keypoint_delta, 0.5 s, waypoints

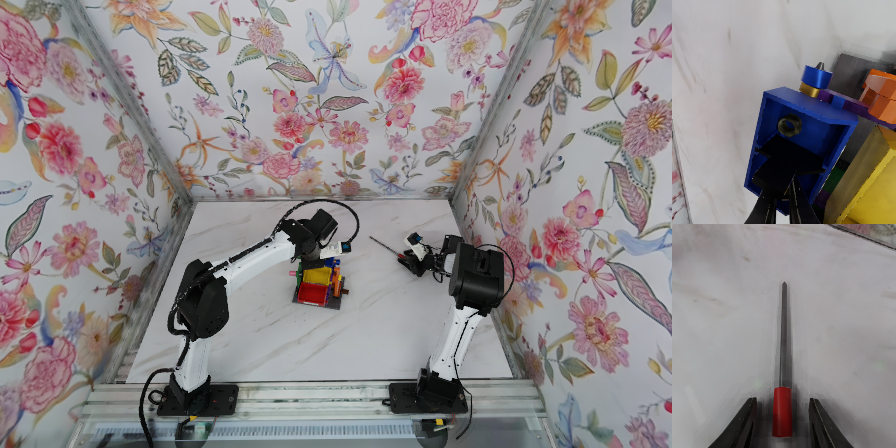R 252 887 572, -65 53 55, 65 0 76, 39. L -66 768 498, 7 91 40, 12 39 -91, 11. Camera 901, 0 77 64, 100 0 0

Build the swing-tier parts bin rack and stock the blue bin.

R500500500525500529474500470 L499497499501496510503504491
